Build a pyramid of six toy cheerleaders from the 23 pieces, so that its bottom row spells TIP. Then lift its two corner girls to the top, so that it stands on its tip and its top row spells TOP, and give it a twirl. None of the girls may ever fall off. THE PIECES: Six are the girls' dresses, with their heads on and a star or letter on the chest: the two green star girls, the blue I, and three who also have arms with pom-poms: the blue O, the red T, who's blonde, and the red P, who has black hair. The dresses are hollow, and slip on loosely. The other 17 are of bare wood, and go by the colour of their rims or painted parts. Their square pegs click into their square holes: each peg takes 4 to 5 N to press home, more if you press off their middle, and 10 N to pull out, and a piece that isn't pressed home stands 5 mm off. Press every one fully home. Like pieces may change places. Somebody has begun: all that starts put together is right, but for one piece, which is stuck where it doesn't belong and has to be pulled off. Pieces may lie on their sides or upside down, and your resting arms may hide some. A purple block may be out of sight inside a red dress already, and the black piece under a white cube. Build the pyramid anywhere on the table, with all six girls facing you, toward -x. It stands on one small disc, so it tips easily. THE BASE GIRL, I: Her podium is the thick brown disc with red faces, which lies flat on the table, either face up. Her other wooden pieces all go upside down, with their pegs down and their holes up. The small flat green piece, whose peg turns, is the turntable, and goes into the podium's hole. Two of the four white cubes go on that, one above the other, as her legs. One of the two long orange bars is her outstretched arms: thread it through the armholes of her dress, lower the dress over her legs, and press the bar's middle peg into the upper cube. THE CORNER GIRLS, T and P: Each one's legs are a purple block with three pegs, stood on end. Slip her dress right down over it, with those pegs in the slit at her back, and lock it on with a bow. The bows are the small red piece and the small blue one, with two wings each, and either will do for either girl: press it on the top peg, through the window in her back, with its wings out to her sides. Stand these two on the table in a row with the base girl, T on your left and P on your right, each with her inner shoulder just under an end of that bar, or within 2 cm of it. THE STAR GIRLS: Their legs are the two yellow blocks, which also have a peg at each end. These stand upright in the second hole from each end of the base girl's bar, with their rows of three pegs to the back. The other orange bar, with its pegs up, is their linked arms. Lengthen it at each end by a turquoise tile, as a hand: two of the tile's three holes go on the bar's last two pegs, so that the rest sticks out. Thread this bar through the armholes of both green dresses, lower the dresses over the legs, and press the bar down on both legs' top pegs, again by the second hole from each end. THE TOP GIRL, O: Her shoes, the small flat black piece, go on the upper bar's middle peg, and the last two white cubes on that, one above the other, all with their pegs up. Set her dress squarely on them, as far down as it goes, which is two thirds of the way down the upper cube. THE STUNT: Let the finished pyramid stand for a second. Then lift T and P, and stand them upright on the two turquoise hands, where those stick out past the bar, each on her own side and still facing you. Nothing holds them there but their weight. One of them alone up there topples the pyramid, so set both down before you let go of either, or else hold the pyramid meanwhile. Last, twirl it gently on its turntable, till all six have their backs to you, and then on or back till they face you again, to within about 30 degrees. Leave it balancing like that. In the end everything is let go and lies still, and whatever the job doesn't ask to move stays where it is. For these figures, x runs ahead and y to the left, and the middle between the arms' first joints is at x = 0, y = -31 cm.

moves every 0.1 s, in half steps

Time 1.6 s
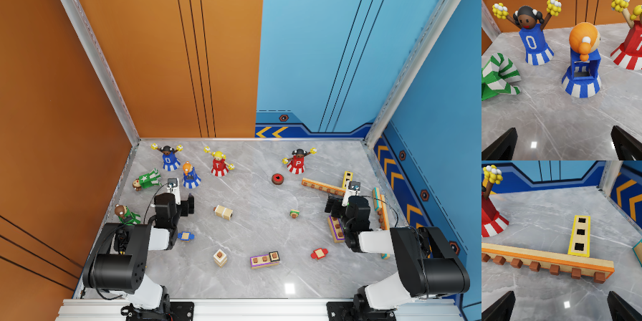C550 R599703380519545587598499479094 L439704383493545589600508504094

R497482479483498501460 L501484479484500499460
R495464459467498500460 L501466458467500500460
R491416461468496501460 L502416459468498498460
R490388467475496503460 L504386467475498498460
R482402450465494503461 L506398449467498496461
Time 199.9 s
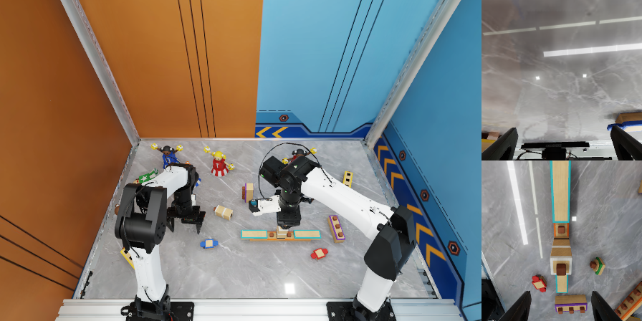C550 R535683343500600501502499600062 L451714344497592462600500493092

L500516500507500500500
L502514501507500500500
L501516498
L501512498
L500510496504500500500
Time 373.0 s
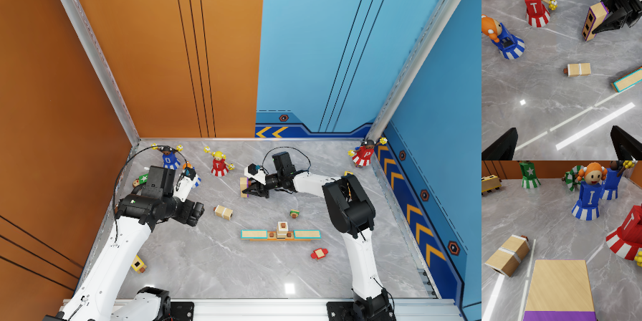C550 R501705388410543504505501600031 L462672350527583549590496457093

R487502491502492508490 L493494507505496503500
R487500491502492508490 L494494506505496503500
R485494493504492509490 L496494507505496503500
R485488493505492510490 L496494507505496503500
R484486495505492510490 L494494506505496503500
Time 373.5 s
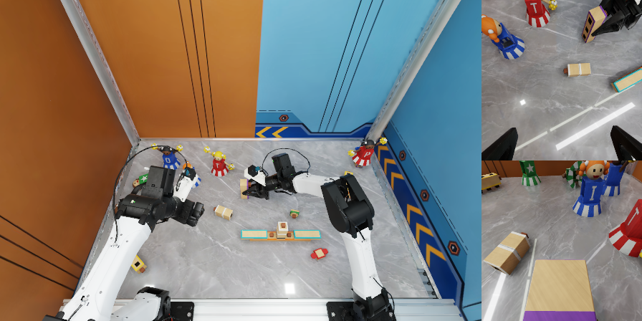C550 R501707387410543503505503600031 L462672350527583549590496457093

R484486495505492510490 L493494507505496503500
R484486495505492510490 L493494507505496503500
R484486495505492510490 L494494506505496503500
R484486495505492510490 L496496507505496503500
R486486496504494509490 L496494507505496503500
R492488497503496507490 L494494506505496503500
R497490501 L493494507505496503500
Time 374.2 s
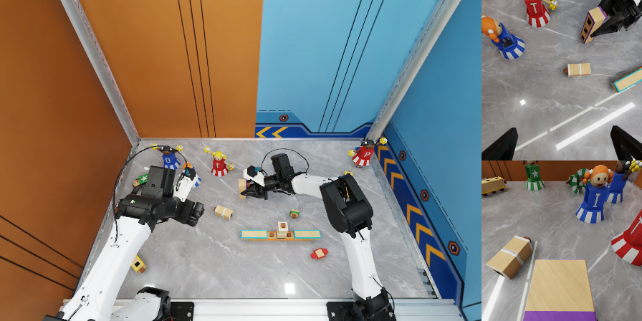C550 R500705387408540501502501600031 L462672350527583549590496457093

R500494500 L493494507505496503500
R500496500 L494494506505496503500
L496494507505496503500
L496494507505496503500
L494494506505496503500
L493494507505496503500
L493494507505496503500
L494494506505496503500
L496494507505496503500
L496494507505496503500
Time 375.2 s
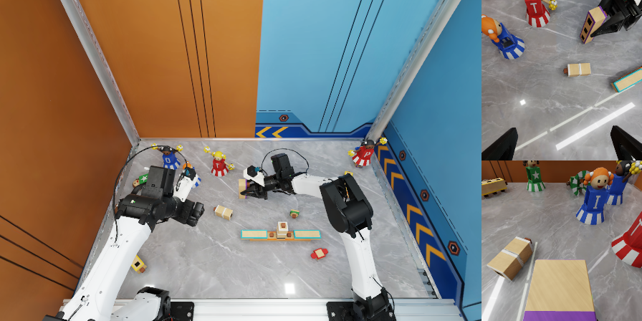C550 R499705387408539501501500600031 L462672350527583549590496457093

L494494506505496503500
L493494507505496503500
L493494507505496503500
L494494506505496503500
L496494507505496503500
R499504502 L496494507505496503500
R496508502501500503490 L494494506505496503500
R496510502 L493494507505496503500
R497514501 L494494506505496503500
R498520499 L496494507505496503500
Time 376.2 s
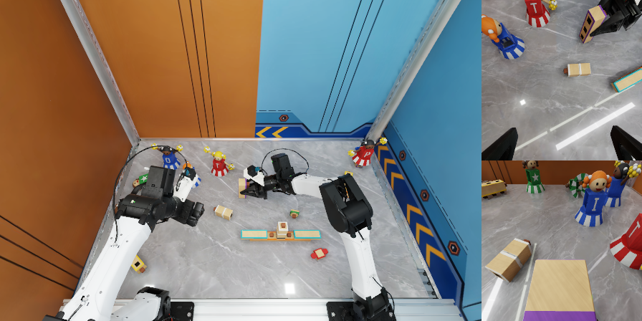C550 R499705387407538501501499600031 L462672350527583549590496457093

R499522497 L496494507505496503500
R499522497 L494494506505496503500
R498520499 L493494507505496503500
R500516500 L493494507505496503500
R500514500 L494494506505496503500
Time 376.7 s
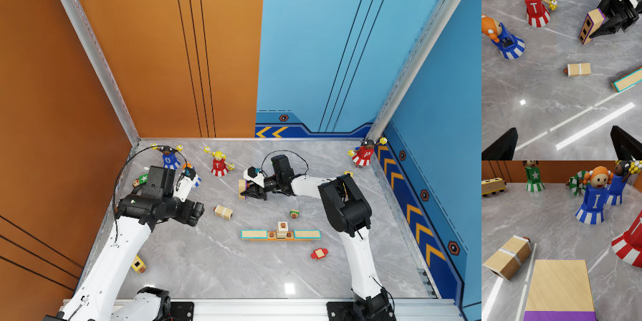C550 R499706387407538501501500600031 L462672350527583549590496457093

R498512499 L496494507505496503500
R498510499 L496494507505496503500
R500512500 L494494506505496503500
R500512500 L493494507505496503500
R500512500 L493494507505496503500
R500512500 L494494506505496503500
R500512500 L496494507505496503500
R500510500 L496494507505496503500
R500504500 L494494506505496503500
L493494507505496503500
L493494507505496503500
L494494506505496503500
L496494507505496503500
L496494507505496503500
L494494506505496503500
L493494507505496503500
L493494507505496503500
L496494507505496503500
L496494507505496503500
L496494507505496503500
L493494507505496503500
L493494507505496503500
R500502500498500499532 L494494506505496503500
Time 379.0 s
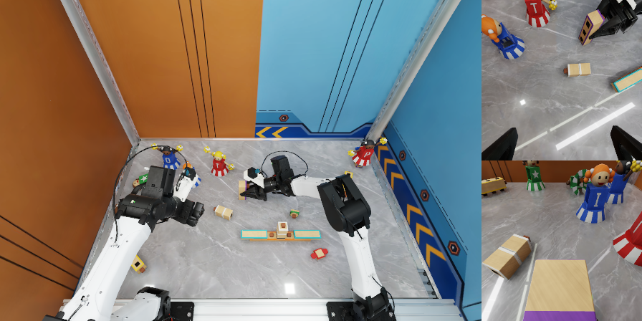C550 R499707387407538501501500600033 L462672350527583549590496457093

R498502499498500499532 L496494507505496503500
R499504497498498499527 L496494507505496503500
R499498494 L494494506505496503500
R516486494501496498500 L493494507505496503500
R534478491 L493494507505496503500
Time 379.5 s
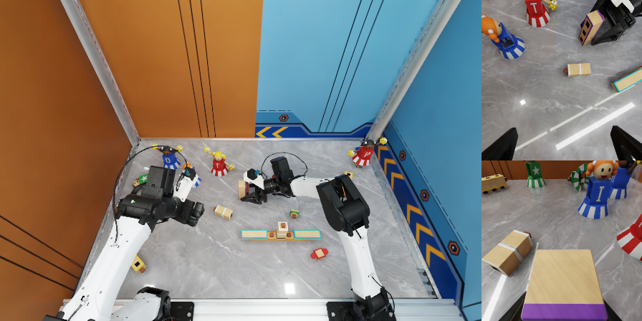C550 R500710386408539499500502600061 L462672350527583549590496457093

R550470492500496500500 L494494506505496503500
R561458494 L496494507505496503500
R564444496502498501500 L496494507505496503500
R562430492 L494494506505496503500
R555416488502498501500 L493494507505496503500
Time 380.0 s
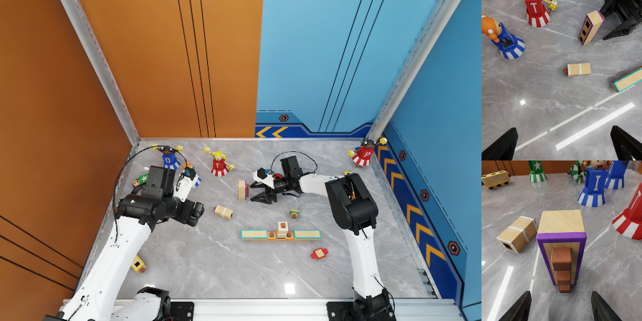C550 R509710386409541499501505600062 L462672350527583549590496457093

R552412481496500500500 L493494507505496503500
R548404469489504495500 L494494506505496503500
R545398460483508489500 L496494507505496503500
R546386439478510486500 L496494507505496503500
R552382426476512482500 L494494506505496503500
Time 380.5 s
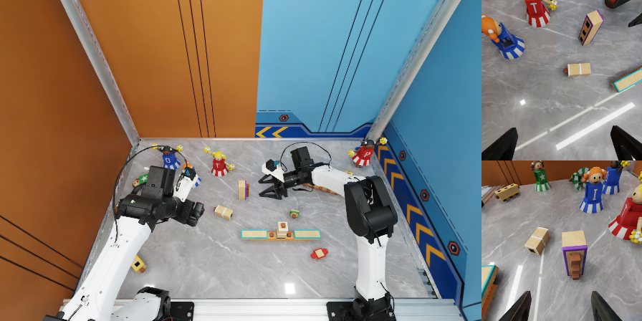C550 R518693381410544498504513599062 L462672350527583549590496457093

R560392417471518475500 L493494507505496503500
R565406416469522471500 L493494507505496503500
R566432419465526466500 L494494506505496503500
R566454423462530464500 L496494507505496503500
R562480433461532461500 L496494507505496503500
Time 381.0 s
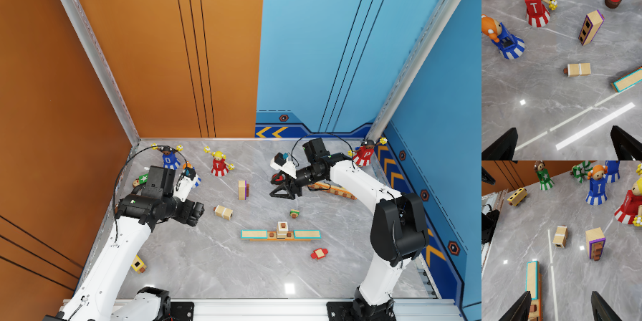C550 R526677369418557500518526595062 L462672350527583549590496457093

R560496439461532461500 L494494506505496503500
R559506441462532459500 L493494507505496503500
R559510438464532460500 L493494507505496503500
R559508433466532460500 L496494507505496503500
R564506429468532458500 L496494507505496503500
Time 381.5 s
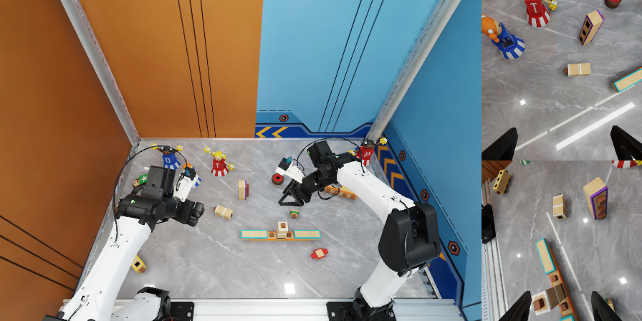C550 R534679362431572499539539584062 L462672350527583549590496457093

R563502427469530456500 L496494507505496503500
R564502422469528456500 L493494507505496503500
R569502418470528455500 L493494507505496503500
R573502416471528453500 L494494506505496503500
R576498414474528452500 L496494507505496503500
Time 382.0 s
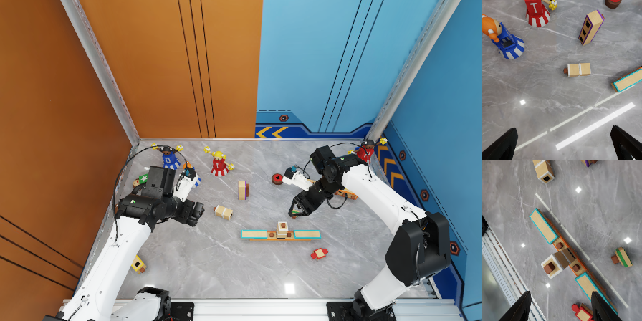C550 R543682351450586493561541568062 L462672350527583549590496457093

R580496411475528451500 L496494507505496503500
R582492412477530450500 L494494506505496503500
R585490414480530449500 L493494507505496503500
R583492422485530450500 L493494507505496503500
R584494428488530448500 L494494506505496503500
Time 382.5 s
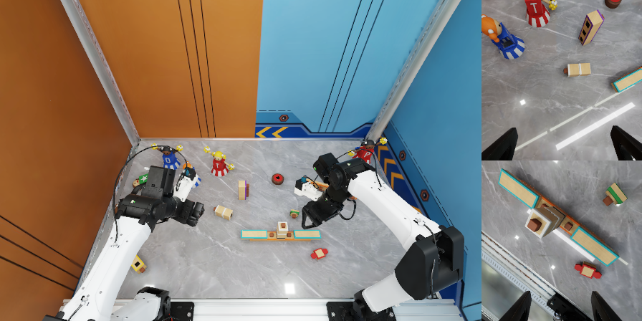C550 R556682339474596488582528550062 L462672350527583549590496457093

R576512444493528451500 L496494507505496503500
R569528459497526453500 L496494507505496503500
R554550478498522458500 L494494506505496503500
R540564497501518465500 L493494507505496503500
R529568511504514472500 L493494507505496503500
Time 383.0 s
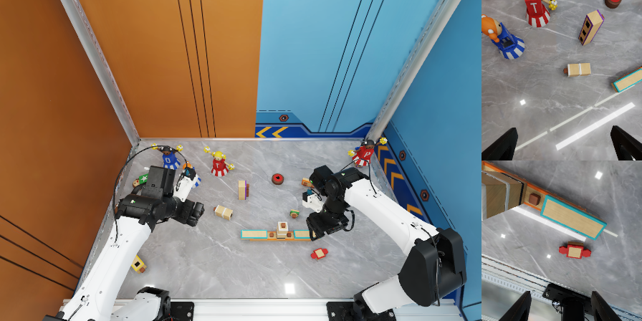C550 R564691333495599484592511538062 L462672350527583549590496457093

R522548514506510480500 L494494506505496503500
R520538506502506482500 L496494507505496503500
R519530496501504484500 L496494507505496503500
R521534485495502482500 L494494506505496503500
R522532481494502484500 L493494507505496503500
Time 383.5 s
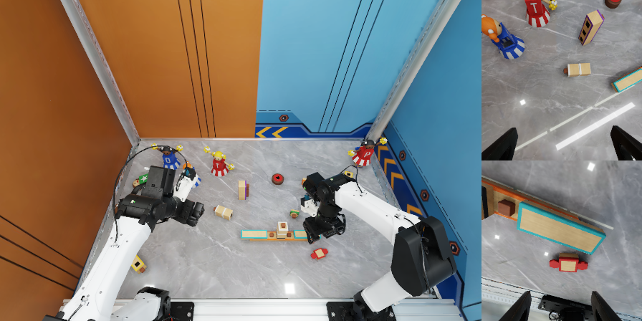C550 R565701334502598481594505535062 L462672350527583549590496457093

R520524484494500487500 L493494507505496503500
R519516486496500488500 L494494506505496503500
R519514486496500488500 L496494507505496503500
R520514484496500488500 L496494507505496503500
R521514482496500488500 L494494506505496503500
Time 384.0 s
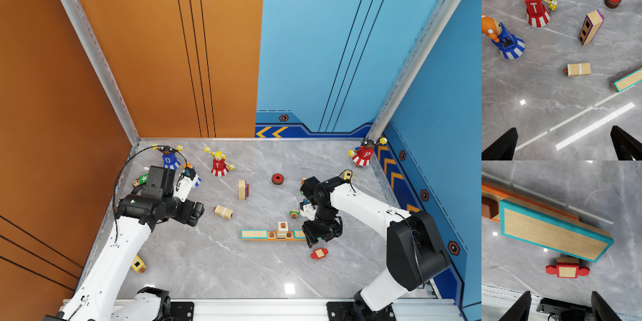C550 R566705333504597478594503534062 L462672350527583549590496457093

R520512484496500488500 L493494507505496503500
R519506486498500489500 L493494507505496503500
R517502487498498489500 L496494507505496503500
R517498487499498490500 L496494507505496503500
R517496487498498492500 L496494507505496503500
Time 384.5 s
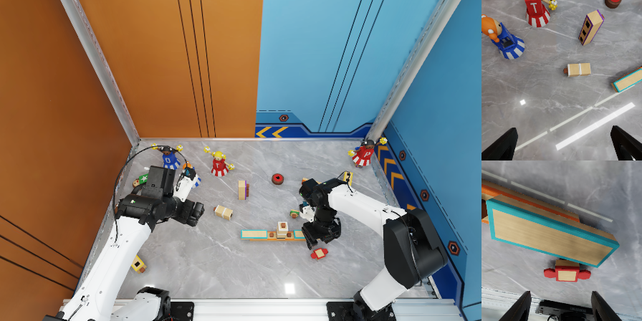C550 R566707332506597477594502534062 L461672350527583549590497457093

R518496490498500492500 L493494507505496503500
R519496489498500492500 L493494507505496503500
R517496487498500492500 L493494507505496503500
R516494489500500493500 L496494507505496503500
R518494490500500493500 L496494507505496503500
R519494489500500493500 L494494506505496503500
R517494487498500492500 L494494506505496503500
R517494487498498492500 L494494506505496503500
R517494487498500492500 L494494506505496503500
R517494487498500492500 L496494507505496503500
R519494489498500492500 L496494507505496503500
R519494489498500492500 L497494505
R517494487498500492500 L497494505
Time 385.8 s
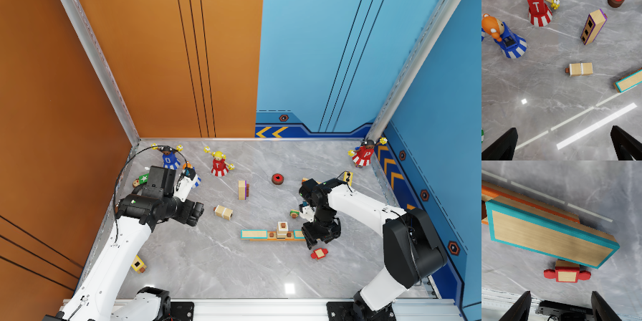C550 R566707332506597477594502534062 L461672350525583549591498458093

R517494487498500492500 L497494505
R519494489498500492500 L497494505
R517494487498500492500 L497494505
R517494487498500492500 L497494505
R517494487498500492500 L497494505
R517494487498500492500 L498494506
R517494487498500492500 L500494504
R517494487498500492500 L501494503
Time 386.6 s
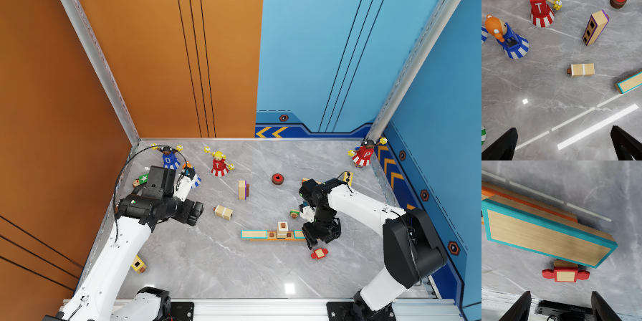C550 R567707332507597476594501534062 L461672351524583550591499458093

R515494488499498494500 L501496503
R510492492 L501496503
R506492494 L501496503
R505492496 L501496503
R505492496 L501496503
R505492496 L501496503
R505492496 L501496503
R505492496
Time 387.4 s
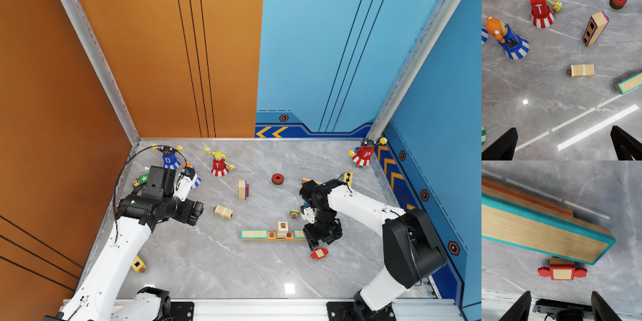C550 R568708331509597476594499534062 L461671351524583551591499459093

R503492495
R502492497
R501496498
hold
hold
hold
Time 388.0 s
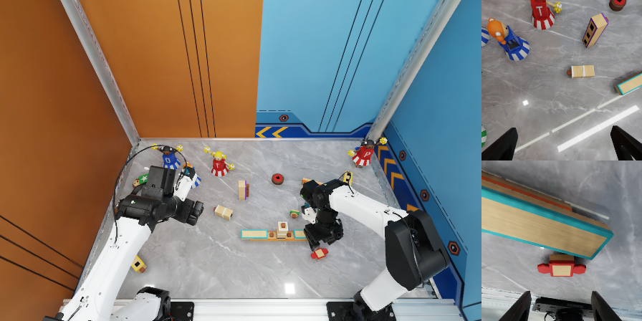C550 R568707331509597476594499534062 L461671351524582551591499459093

R498500506502500501532
R496502510504500500532
R497518508506500502517
R496534507506500502500
R496532507506500502500
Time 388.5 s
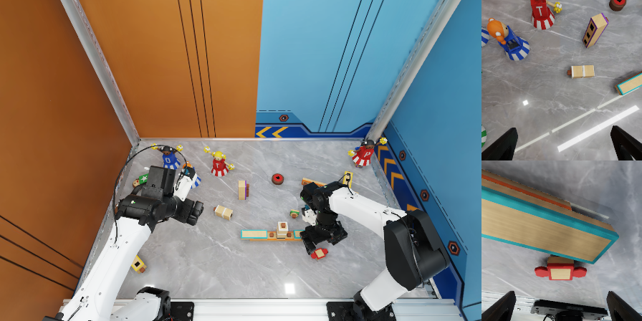C550 R569709329510596476594499534093 L461671351524582551591499459093

R495530508507500504500
R494530510507500504500
R494524506
R493522507
R493522507
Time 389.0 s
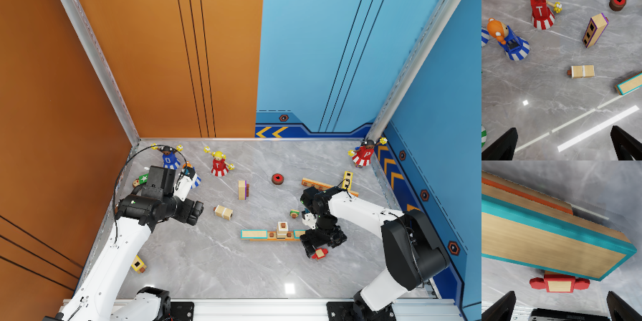C550 R569713329510597477594499534093 L461671351524582551591499459093

R494524506503500502500
R494520506
R494518506502500501500
R497518501500500500500
R498518496
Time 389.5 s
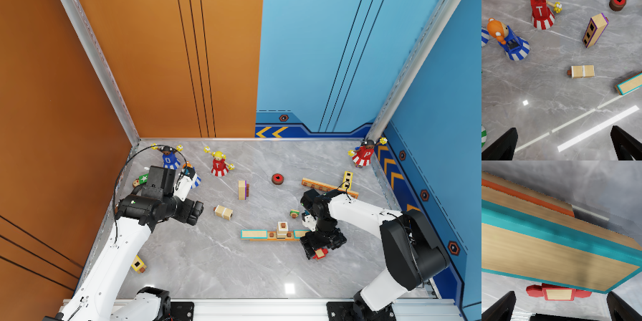C550 R570715328510597477594499534093 L461671351524582551591499459093

R497516498
R495512504
R493510507
R493510507
R494508506
R494508506
R494508506
R494508506
R494508506
R494508506
R495508504
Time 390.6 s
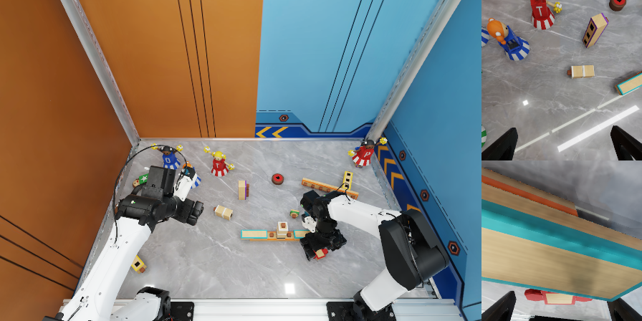C550 R570716327510597477594499534093 L461671351524582551591499458093

R497506505
R498504503
hold
hold
R499502502498502499460
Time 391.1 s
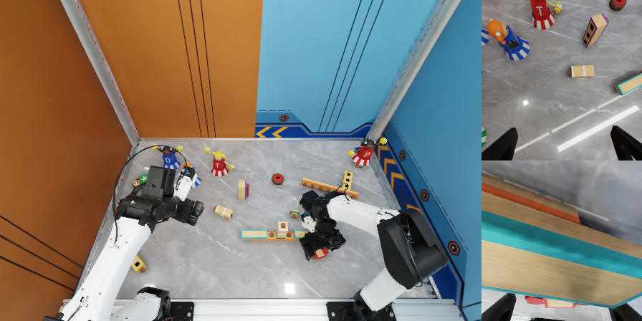C550 R570717328510597477594499535093 L461671351524582551591499458093

R500502500498502499460
R499500502498500499460
R499500502500500500460
R499500502500500500460
R499500502500500500460
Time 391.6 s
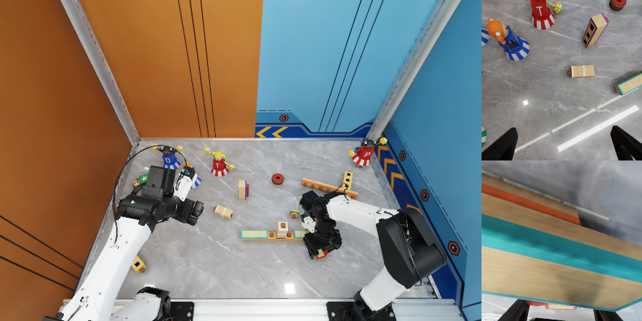C550 R570717328510597477594499534063 L461671351524582551591499458093

hold
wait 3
R500486496496500500490 L505496529509500496465
R504474490494500498490 L512490560518498495465
R505462484492500497490 L516488586524496492481
R505464484492500497490 L516492579521496492500
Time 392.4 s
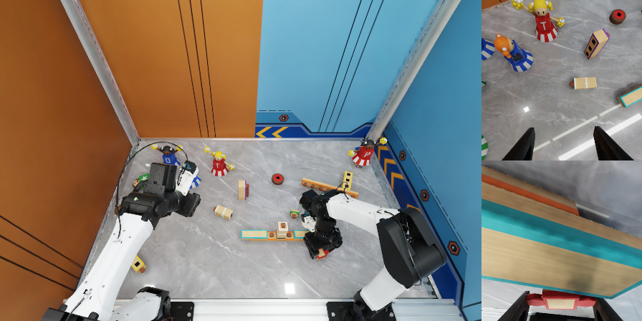C550 R570715327511596474594498534063 L462670358526578557591500459059

R501460484494498501490 L516496583521496492500
R496456488497498505490 L517500589523496493500
R492450490498498511490 L518506602523494493500
R493454493501498510490 L514508585519496493500
R488448490501494517490 L514506585521494492500
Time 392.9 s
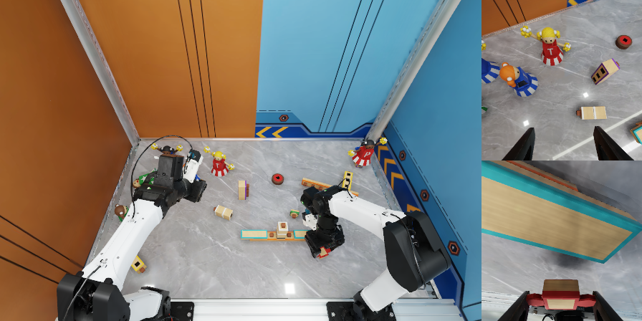C550 R570710326510596473594499535063 L465671373527570566592501461059

R481442485501492524490 L515506588524494492500
R476434485501490532490 L519512597524494492500
R478442486501492529490 L516514583521496492500
R478438486501492532490 L516516583521496492500
R478434486503490533490 L516516586524496492500
